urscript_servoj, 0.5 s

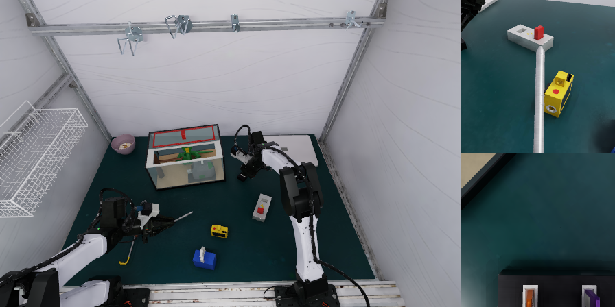R joints 14 128 100 -42 -16 -35, 484 -135 46, 27 35 -90, 78 -63 -1, 19. L joints -2 65 20 -1 68 42, 213 145 124, 24 -93 -26, -97 -25 0, 16. Camera -129 -75 856, 67 0 -74, -2 -100 -2
servoj([0.2468, 2.2323, 1.7471, -0.7248, -0.2756, -0.6137]) # right
rq_move(204) # right
servoj([-0.0278, 1.1431, 0.3445, -0.0123, 1.1905, 0.7320]) # left
rq_move(212) # left

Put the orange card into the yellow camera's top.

servoj([0.2538, 2.2794, 1.7567, -0.6931, -0.2516, -0.5932]) # right
rq_move(205) # right
rq_move(255) # left
